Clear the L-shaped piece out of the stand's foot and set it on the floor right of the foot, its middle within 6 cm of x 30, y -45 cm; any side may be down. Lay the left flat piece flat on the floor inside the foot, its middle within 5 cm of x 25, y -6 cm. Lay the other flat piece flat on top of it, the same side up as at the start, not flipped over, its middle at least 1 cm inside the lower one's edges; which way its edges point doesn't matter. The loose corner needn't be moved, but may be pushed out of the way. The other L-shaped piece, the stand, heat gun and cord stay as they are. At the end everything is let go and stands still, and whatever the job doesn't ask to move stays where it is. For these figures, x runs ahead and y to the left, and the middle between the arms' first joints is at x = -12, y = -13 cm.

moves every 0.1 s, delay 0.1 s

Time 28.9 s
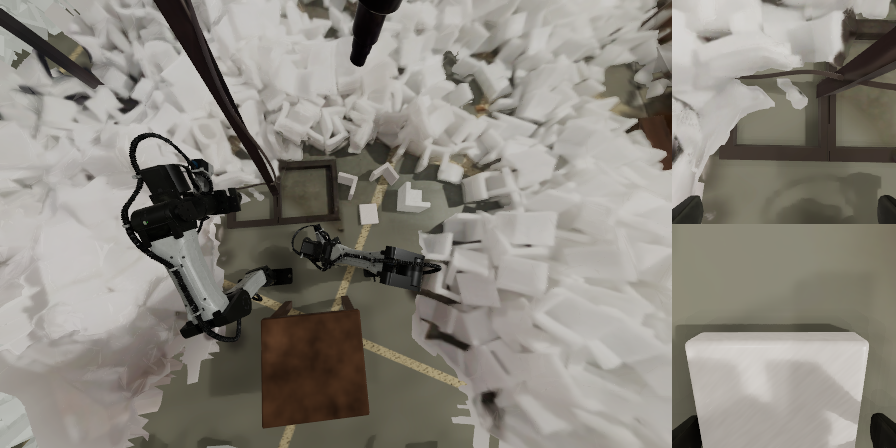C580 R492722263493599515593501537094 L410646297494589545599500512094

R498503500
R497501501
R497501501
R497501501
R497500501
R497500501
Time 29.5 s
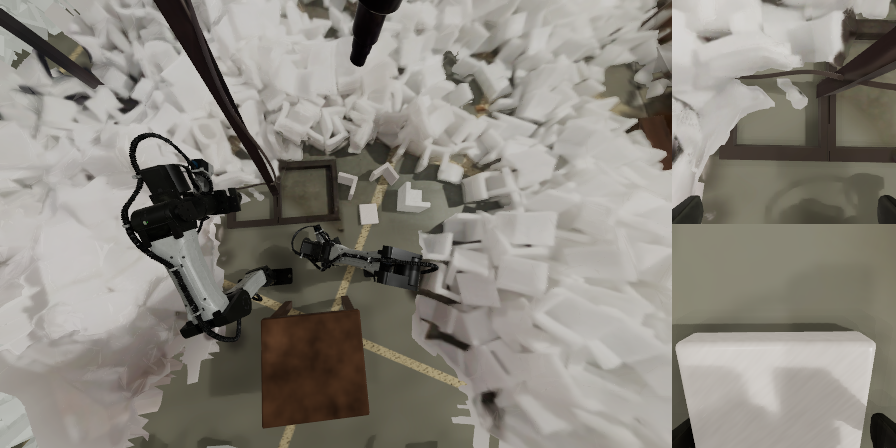C580 R492724263494599514593500537094 L410646297494589545599500512094

R496498501
R497498501
R498499500
hold
hold
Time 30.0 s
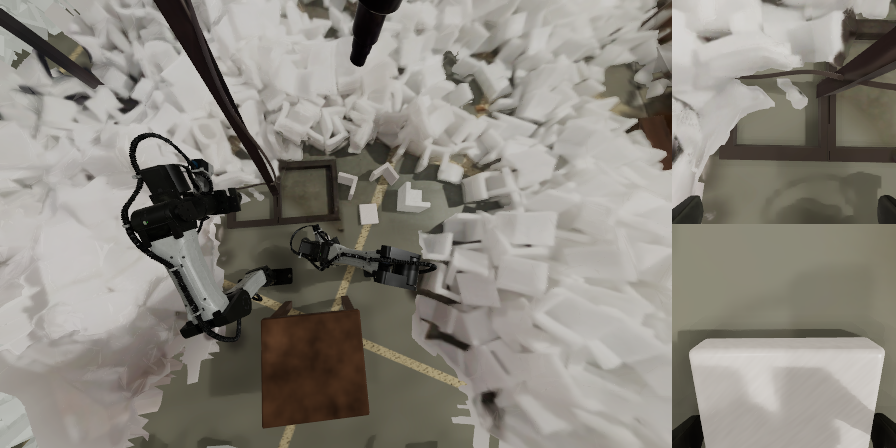C580 R491723263493599515593501537094 L410646297494589545599500512094

hold
hold
R501500500500500500480
R501500500500500500480
R501500500500500500489
R501500500500500500493
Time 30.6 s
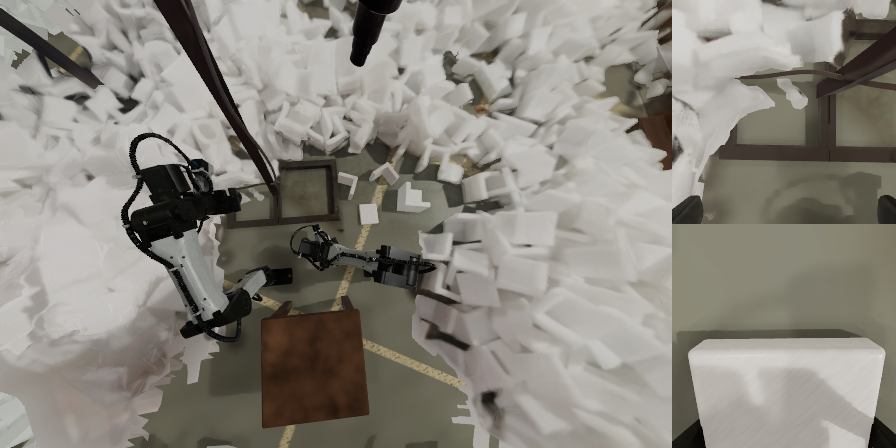C580 R491723263493599515593501537081 L410646297494589545599500512094

R501500500500500500493
R501500500500500500493
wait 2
R501500500500500500504
hold
R501491500500500500490
R501482500
R502469509500499500504
R501457518
R503458542500497501500
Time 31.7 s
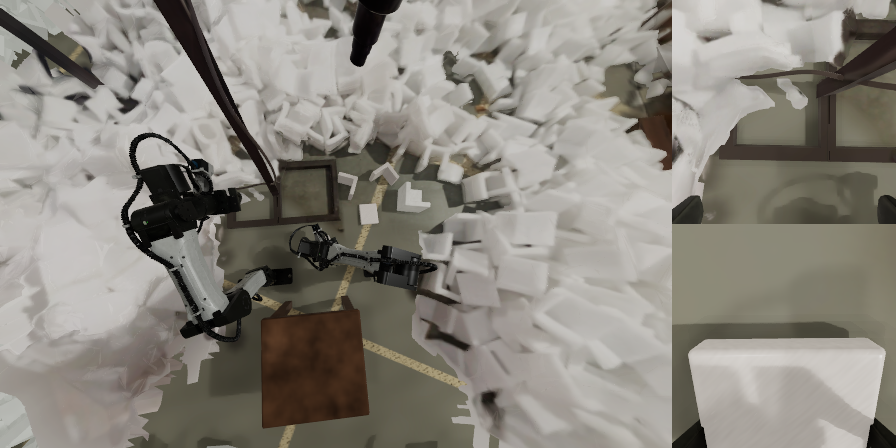C580 R490720264494599514593500537080 L410646297494589545599500512094

R508466562499494500500
R513480575499491498500
R512490576497486497500
R501499573496483497500
R492503571495481498500
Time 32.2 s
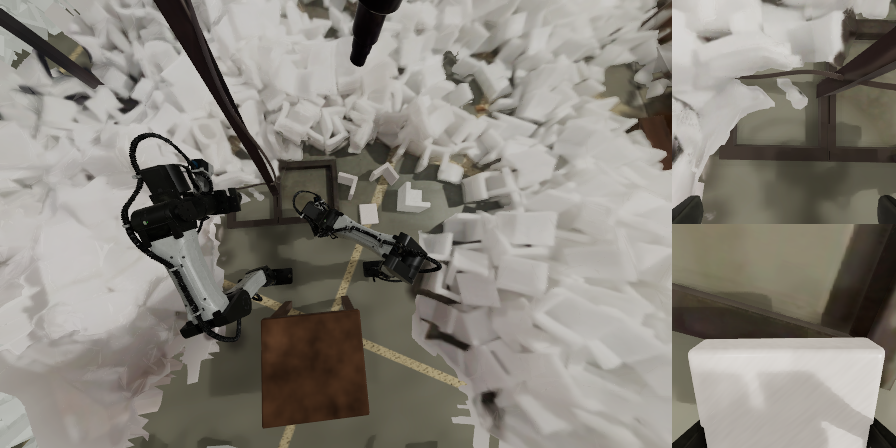C580 R492708294492598518593501536080 L410646297494589545599500512094

R472502565496481499500
R457500559496482500500
R452507546496485500500
R456514533494487500500
R475523515493491499500
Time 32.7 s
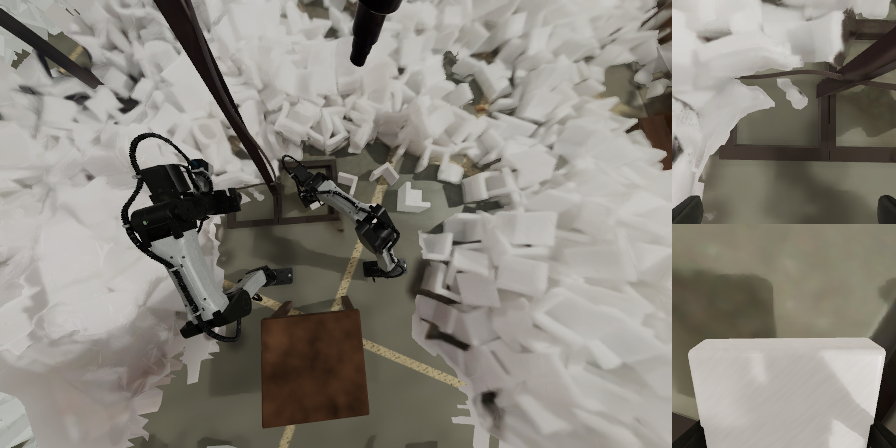C580 R478709324491598519587499549080 L410646297494589545599500512094

R487528505493493499500
R497526497494495499500
R497522497495496500500
R496519498496497501500
R497520498496498502500
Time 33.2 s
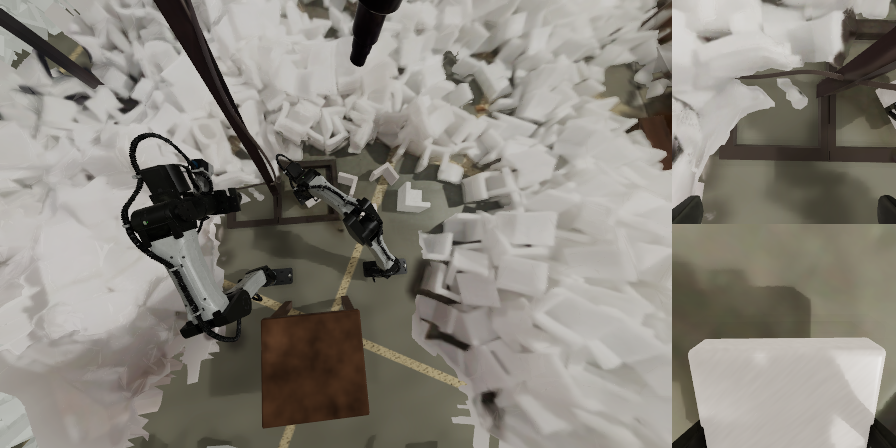C580 R474716327493599515584498554080 L410646297494589545599500512094

R497521498496498502500
R497522498497498502500
R497520498497498502500
R498518498496498502500
R498515498497498502500
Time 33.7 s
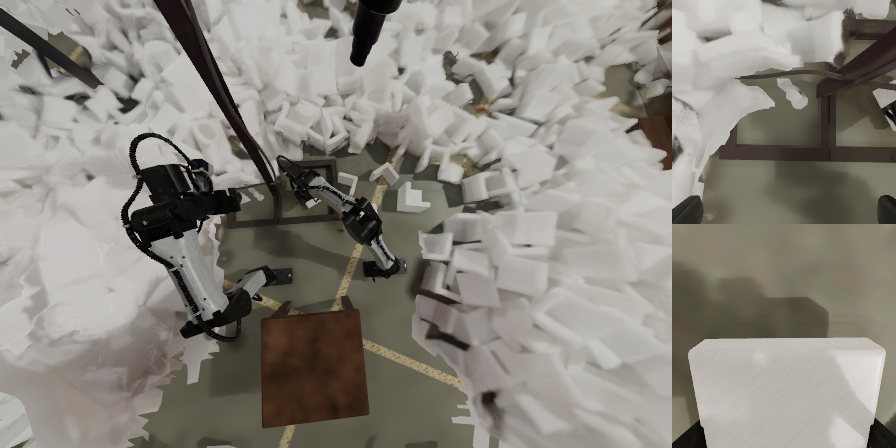C580 R474719327493599515584498554080 L410646297494589545599500512094

R498514498497498502500
R498514497496498502500
R498513498496498502500
R498511497497498501500
R499508498
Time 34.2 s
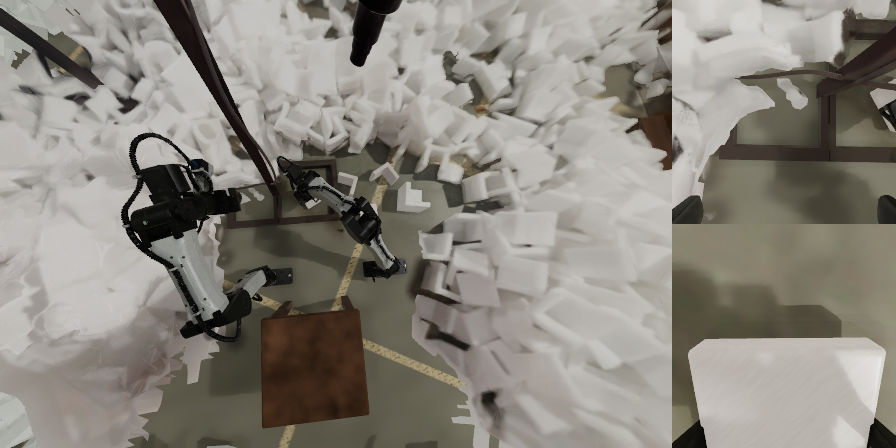C580 R473721326492599513584499555080 L410646297494589545599500512094

R500504499
hold
hold
hold
hold
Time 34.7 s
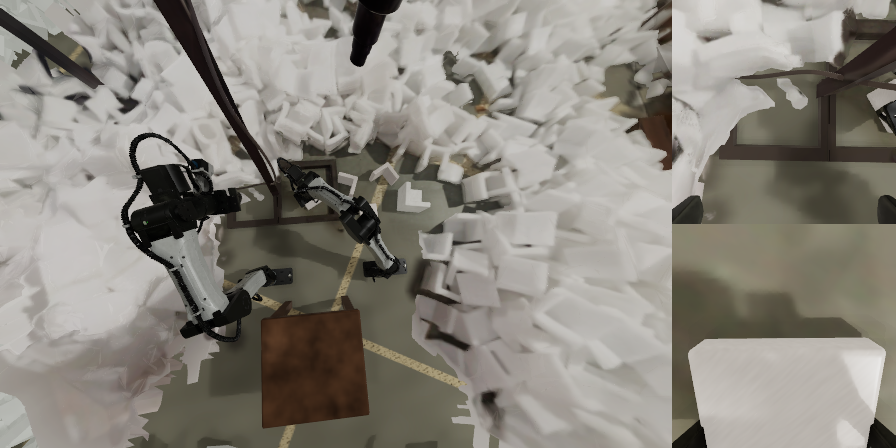C580 R472723325491599512583501556080 L410646297494589545599500512094

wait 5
R501497501500500500515
R500494501501500501515
R499485502502500502510
R497476503504500504500
R496463503504500504500
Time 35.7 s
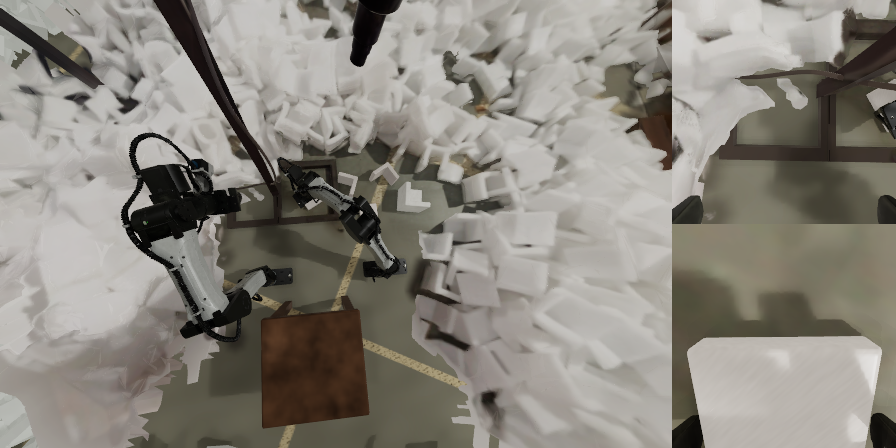C580 R473723326491599512583501556093 L410646297494589545599500512094

R497450503504500504500
R506443498505501505500
R516437494506503506500
R538445481509507507500
R556458472510511507500
R566472469514517509500
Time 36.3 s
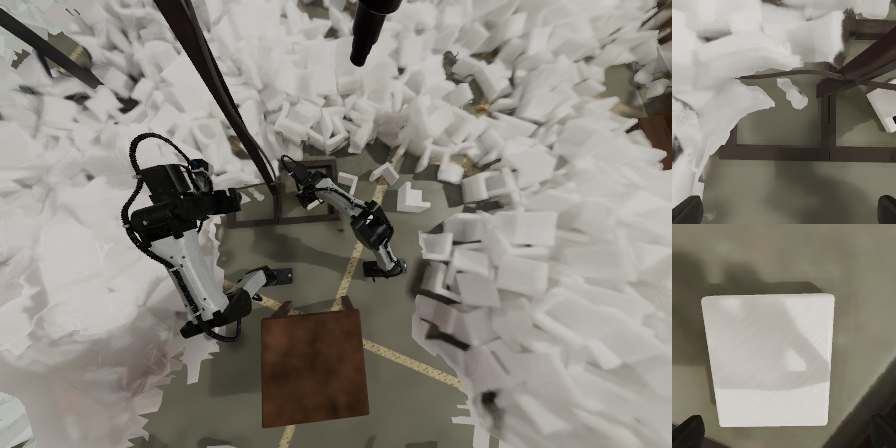C580 R481712320490599514584501554093 L410646297494589545599500512094

R563477477520521512500
R563478490525524514500
R564478500528525514500
R567478512529525513500
R570479517528525511500
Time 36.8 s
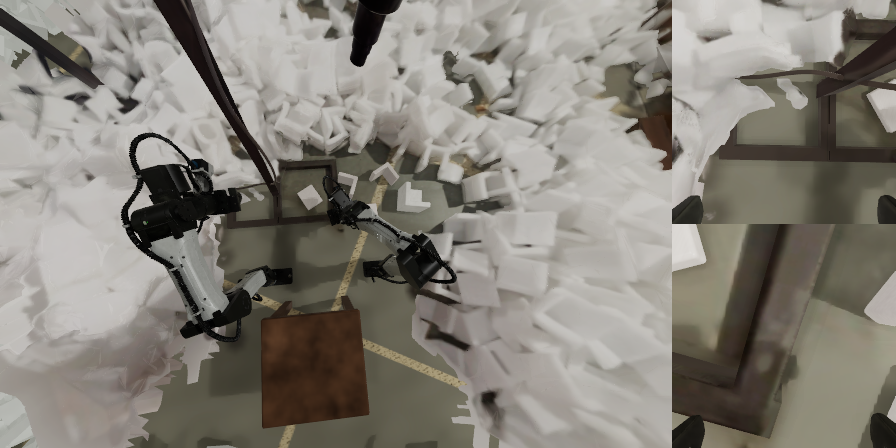C580 R514712304488595529594501533093 L410646297494589545599500512094

R564482519525521508500
R558485518522516506500
R543491517519510503500
R532496515515505502500
R513499514513500502500
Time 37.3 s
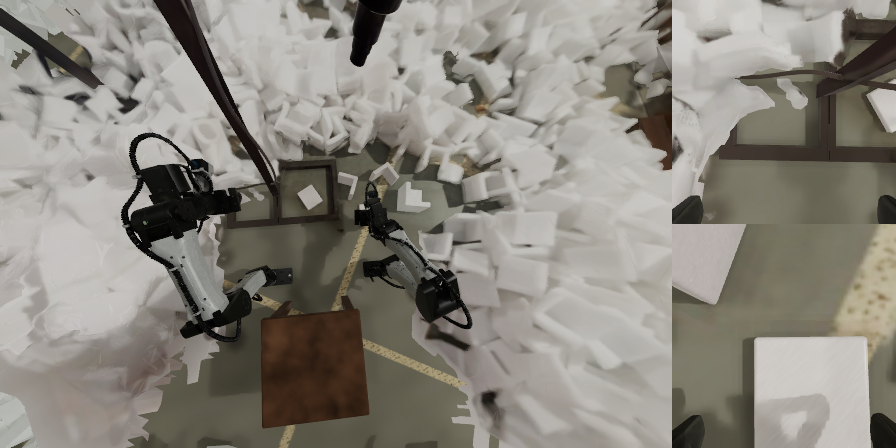C580 R542713304494587549600503506093 L410646297494589545599500512094

R503499515511498502500
R495496515511497503500
R494495516510498503500
R494494513508498503500
R495491512507499503500
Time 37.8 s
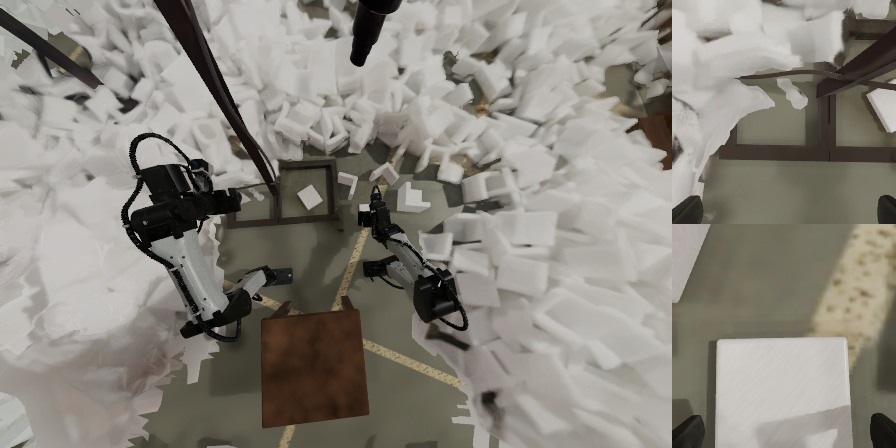C580 R545718305495585552600502507093 L411646297494589545599500512094

R495489512507499502500
R496489511507499502500
R496490510506499502500
R496490509506499502500
R497491507505500502500
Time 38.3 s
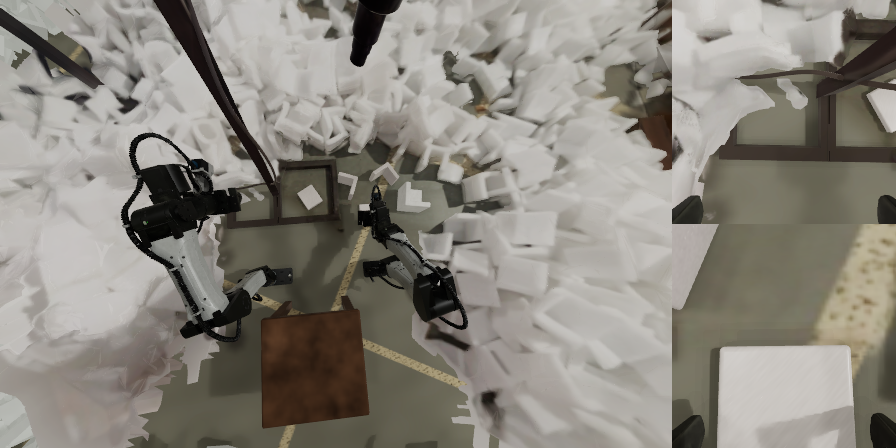C580 R545717307494584554600503507094 L411646297494589545599500512094

R498492506504500501500
R498494504503500501500
R499495503
R499496502
R499497501
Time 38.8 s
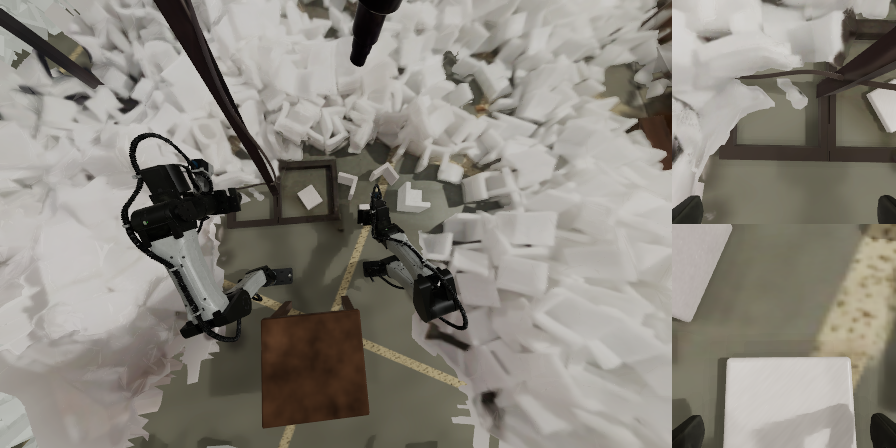C580 R544716308493582557600504507094 L411646297494589545599500512094

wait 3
R500502499
R501503498498500499500
R501507497497499499500
R501510496495499498500
R501514495494499498500
R502517493492499497500
R502517493492499497500
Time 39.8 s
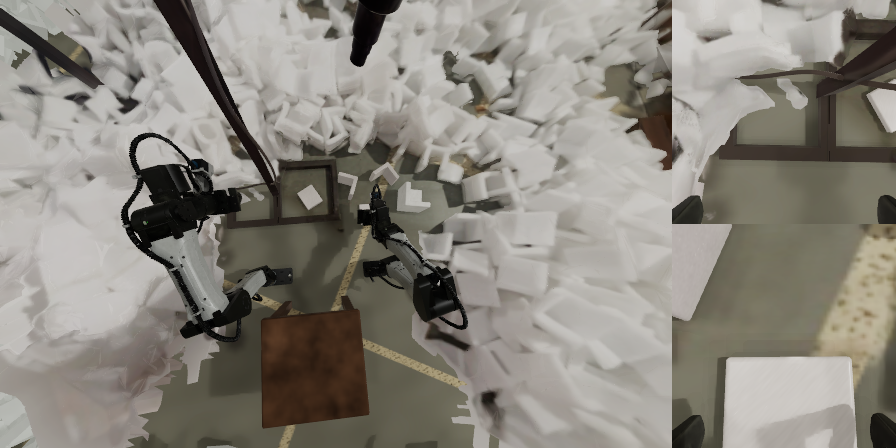C580 R544717308493583556600503508094 L411646297494589545599500512094

R502516493493499497500
R502515494493500498500
R502513494494500498500
R501511495495500498500
R501507496496500499500
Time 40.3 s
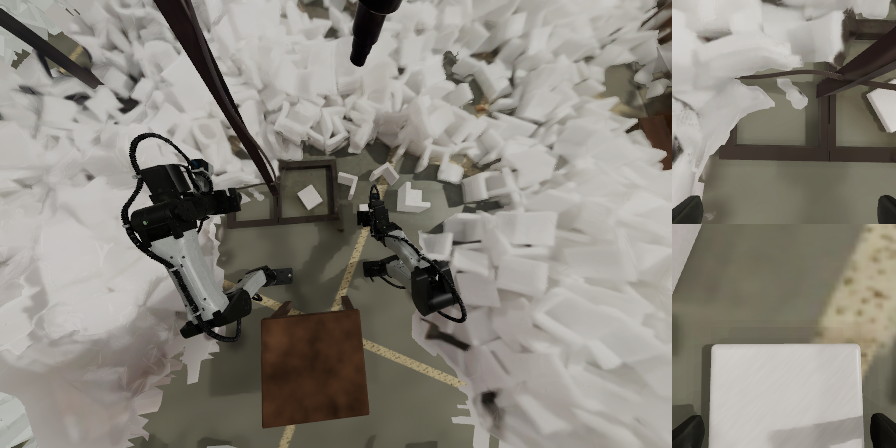C580 R545721306495586551600501508094 L411646297494589545599500512094

R501507497497500499500
R501506497497500499500
R501506497497500499500
R501506497497500499500
R501505497
R500503498
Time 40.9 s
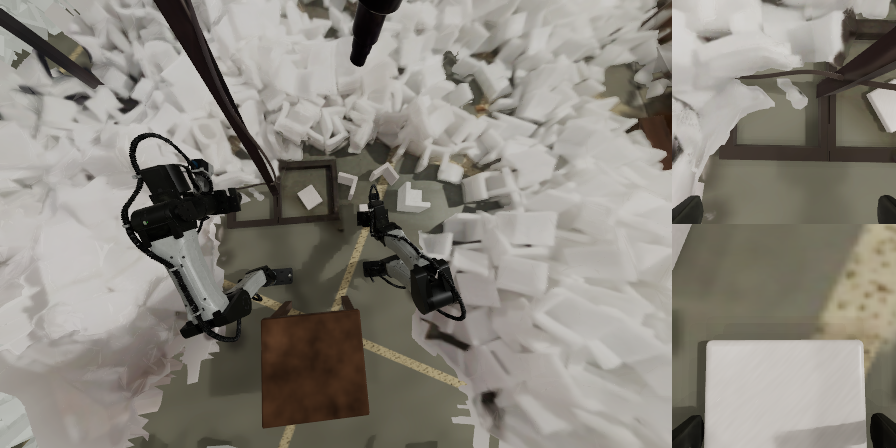C580 R545722306495587549600501508094 L411646297494589545599500512094

hold
hold
hold
hold
R501500500500500500480
R500500500500500500480
